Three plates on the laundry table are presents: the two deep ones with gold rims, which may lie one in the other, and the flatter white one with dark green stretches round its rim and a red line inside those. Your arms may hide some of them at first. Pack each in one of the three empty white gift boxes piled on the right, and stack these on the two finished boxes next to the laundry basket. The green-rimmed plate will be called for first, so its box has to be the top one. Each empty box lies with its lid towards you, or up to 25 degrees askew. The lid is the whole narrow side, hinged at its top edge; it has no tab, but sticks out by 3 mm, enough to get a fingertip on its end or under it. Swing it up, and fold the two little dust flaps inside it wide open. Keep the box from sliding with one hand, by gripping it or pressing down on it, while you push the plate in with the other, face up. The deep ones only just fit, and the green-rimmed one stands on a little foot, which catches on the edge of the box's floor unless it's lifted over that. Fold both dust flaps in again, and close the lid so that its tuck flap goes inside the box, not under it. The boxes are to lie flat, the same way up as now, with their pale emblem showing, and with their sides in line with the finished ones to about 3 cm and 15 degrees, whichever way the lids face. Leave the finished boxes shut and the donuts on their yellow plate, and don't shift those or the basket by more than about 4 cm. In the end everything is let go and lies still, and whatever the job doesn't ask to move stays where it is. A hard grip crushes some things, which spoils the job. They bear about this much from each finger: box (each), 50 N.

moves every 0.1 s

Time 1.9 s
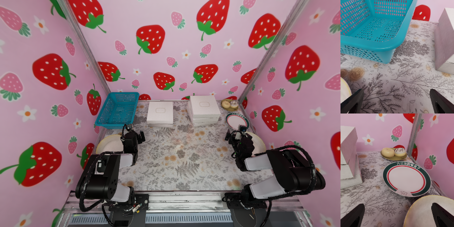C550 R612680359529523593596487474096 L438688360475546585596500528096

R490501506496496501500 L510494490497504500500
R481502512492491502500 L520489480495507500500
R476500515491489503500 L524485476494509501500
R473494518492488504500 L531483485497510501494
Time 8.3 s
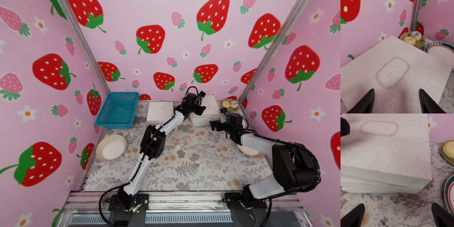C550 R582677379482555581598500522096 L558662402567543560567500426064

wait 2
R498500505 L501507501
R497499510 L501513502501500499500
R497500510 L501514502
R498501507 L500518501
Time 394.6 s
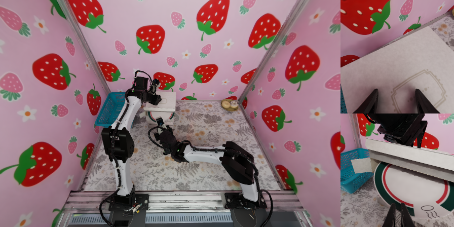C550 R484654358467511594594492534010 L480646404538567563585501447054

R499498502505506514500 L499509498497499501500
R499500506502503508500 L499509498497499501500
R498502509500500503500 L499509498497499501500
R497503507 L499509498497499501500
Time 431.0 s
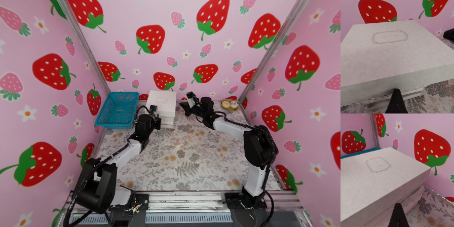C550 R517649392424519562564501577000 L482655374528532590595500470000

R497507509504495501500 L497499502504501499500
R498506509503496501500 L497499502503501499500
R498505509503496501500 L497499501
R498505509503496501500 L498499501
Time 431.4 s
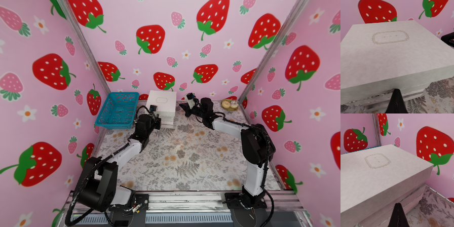C550 R518652393422519560561501579000 L482656375529532590595500470000

R499505510503497501500 L498499501
R499504510503497500500 L498499502
R498501509503498501500 L498498502
R498499508503498501500 L497498501
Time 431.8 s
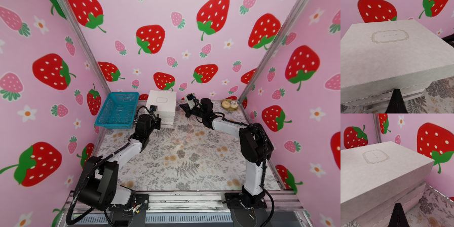C550 R518654394422519559560501580000 L482656375529532590595500470000

R498498507503498501500 L497497501
R498497507503498501500 L497496501
R498498507503499501500 L497496501
R498498507503499501500 L498497501
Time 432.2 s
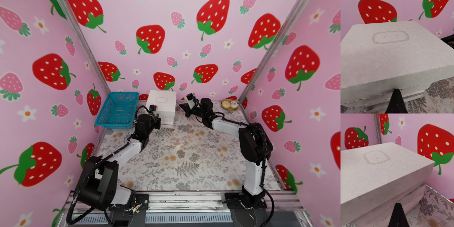C550 R518654394421518559560501580000 L482656376529531591595499469000

R499499506 L499498500
R499499503
R500498501
R499498500 L500502499
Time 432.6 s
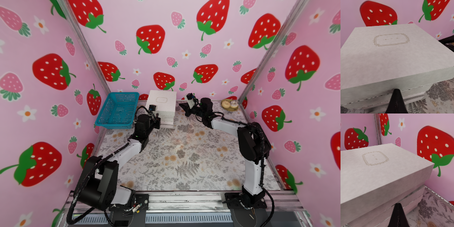C550 R517654395421517558559500581000 L482655376529529591595499469000

L500502499
L500502499
L500502499
L500502499
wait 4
R497501502
R494502504 L501501500
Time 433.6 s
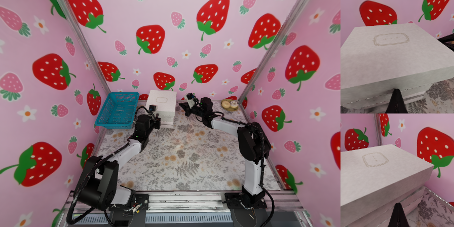C550 R517653396420516558559499581000 L482655376530529591595500469000

R491503505 L501500500
R490504505 L502500500
R490505504 L503500501
R488505503 L503499501
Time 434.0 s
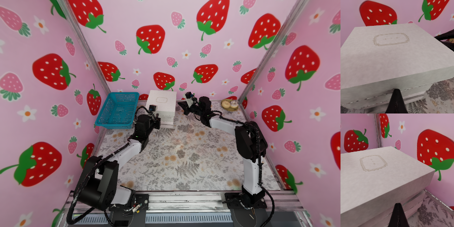C550 R515653398420515558558498581000 L482655376530529591595500469000

R489505503497501499500 L502499503
R491506504497501498500 L500499504
R494507505496502498500 L500499505
R495508505496502498500 L500498506
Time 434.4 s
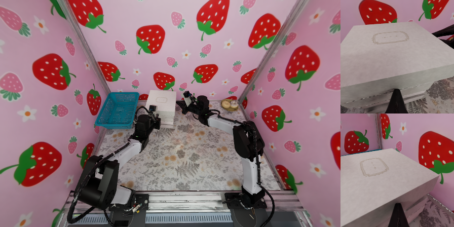C550 R512652399420514558558498581000 L482656376530530591595500469000

R494509504496502498500 L499496507
R493510504496501498500 L498494508
R492510504496501498500 L498492509
R492511503496501499500 L498491510
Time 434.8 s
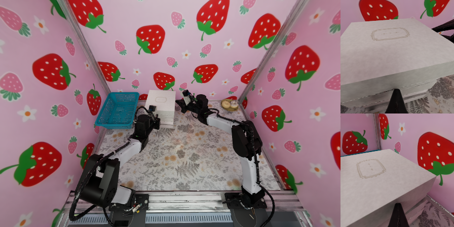C550 R511651402420514558559498581000 L481658376529531590595500469000

R491511503496501499500 L499489510
R490511502496500499500 L498489511
R491510500496500499500 L499489509
R493510498496500498500 L500490508
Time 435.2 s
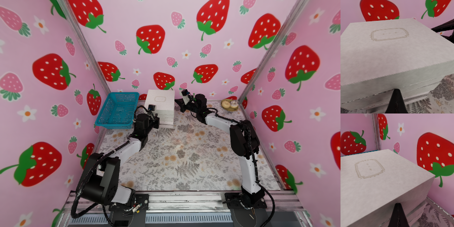C550 R510652403420514559559497581000 L480658378529531590595500469000

R495510497496500498500 L501490506
R495510497496500498500 L502490506
R495510497496500499500 L502490506
R495510497496500499500 L501490506
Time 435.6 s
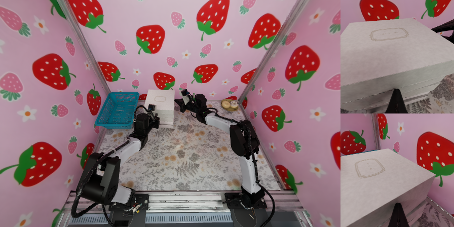C550 R510652403421514559559498580000 L480657378529531590595500469000

R496509497496500499500 L501490505
R497507497497500499500 L501492504
R498505498 L501495502
R499503499 L501498501
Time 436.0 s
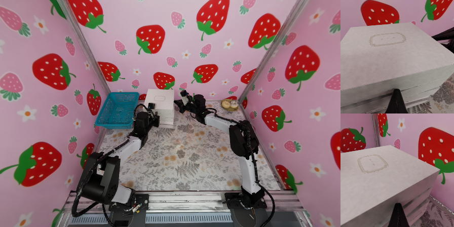C550 R509654403421517559560499580000 L480655379529529591595500469000

hold
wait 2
R507499496 L499500492
R514497492501499501500 L497500484499500501500
R521497488 L496501477
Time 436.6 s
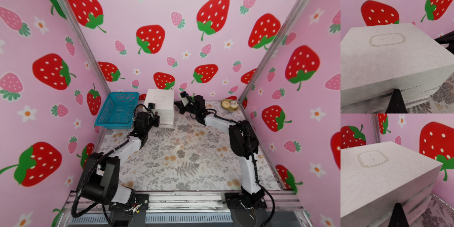C550 R509657401421519558559500581000 L480655379529529591595500469000

R527488487503499501500 L495502470
R534479480504499502532 L491503463498500500532
R540468476507500503532 L486506460497500501532
R538460478509500504520 L486507463497500501521
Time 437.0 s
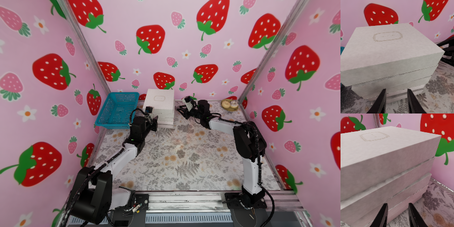C550 R518663395421524556559505581031 L477652369530528591595500469031

R537456477511499504533 L485507464497500501533
R534461477511499503532 L485510465496500501532
R533469476509499502517 L485512466496500501517
R524472484509499502500 L489513475496500501500
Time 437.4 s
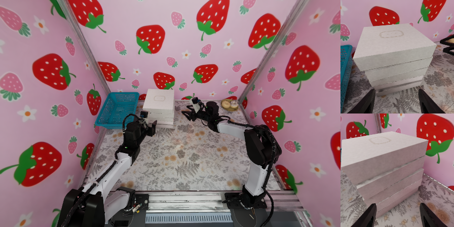C550 R527658388421522557559504581063 L473650361529527592595500469063

R521473487509499502532 L491513478496500501532
R520475487508500502532 L493515480496500501532
R521476486508500502517 L492514479496500501517
R520474488508500502500 L493512481
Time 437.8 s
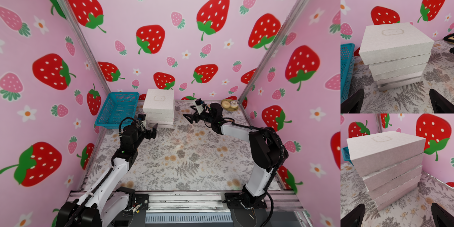C550 R531658385421522557559505581094 L471650356529527592595500469095

R518473491509500502500 L493512484
R516475491508500501500 L494514485497500500500
R515477491508500501500 L495515486497500500500
R515478491508500501500 L495514486497500501500
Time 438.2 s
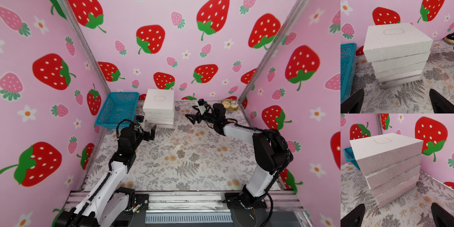C550 R533656383421521557559504581094 L469650354529527592595500469095

R516480491508500501500 L495512487497500501500
R514480493508500501500 L496512489497500501500
R511479495508500501500 L497514490497500500500
R509478496508500501500 L498516492496500500500
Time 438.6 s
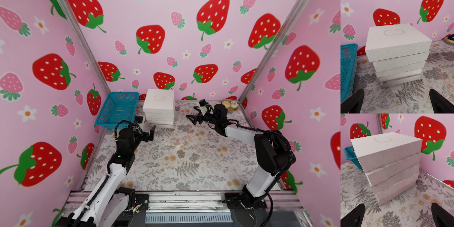C550 R535657382421522557559504581094 L468649352529526592595501469095

R508479496508500501500 L498516493496500500500
R508479496508500501500 L498514493497500500500
R508479496508500501500 L499513493497500500500
R507481497507500501500 L499511495
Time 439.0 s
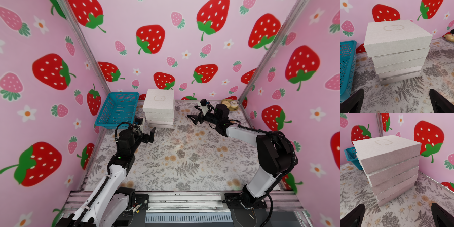C550 R536653381421519558559502581094 L468652351530528591595500469095

R504487499505500501500 L500505497
R502497499 L500502499
R500503500
R500505500
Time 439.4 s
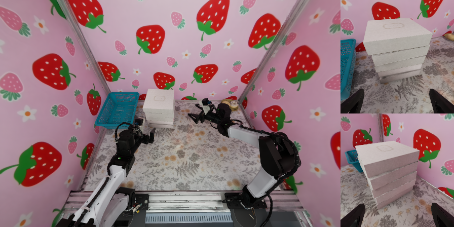C550 R537650381420516558559499581094 L468652351530529591595500469095

R500503501
R500503501
R500503501
R500503501
R500503501
R500503501
R500503501
R500503501
R500503501
R500502501
R500502501
R500502501
R500502501
R500502501
R500502501
R500502501
R500502501
hold
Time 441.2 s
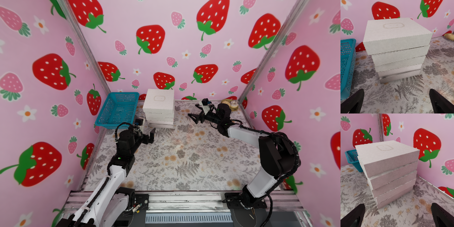C550 R537651381420516558559499581094 L468652350530529591595500469095

done
